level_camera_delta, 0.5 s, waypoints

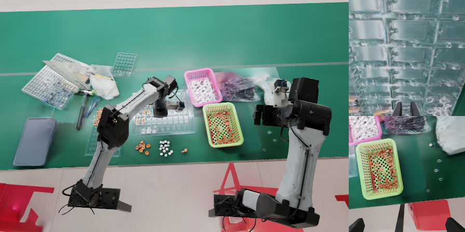R 333 655 341, 2 89 45, 100 1 -7, 95. L -70 926 488, -1 100 0, 9 0 -100, 12. Camera 976, 0 89 46, 100 0 0

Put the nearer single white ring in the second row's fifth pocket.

R500500500 L497519502500500500497
